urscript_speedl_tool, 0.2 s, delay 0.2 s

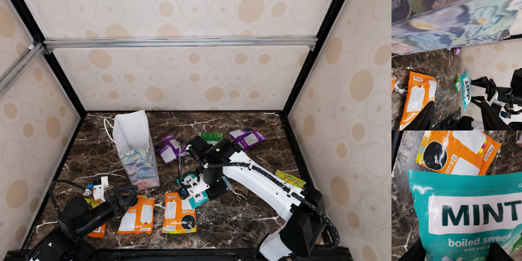R 43 714 333, -10 99 7, -50 -11 86, 70. L -210 694 305, 68 22 70, 28 -96 3, 55. Camera 884, 0 77 64, 100 0 0

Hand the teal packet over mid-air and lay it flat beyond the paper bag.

speedl(in_tool([-0.009, -0.004, 0.003, -0.01, -0.01, 0.01]), a=5) # right
rq_move(76) # right
speedl(in_tool([-0.112, 0.020, 0.060, -0.21, -0.33, -0.10]), a=5) # left
rq_move(102) # left
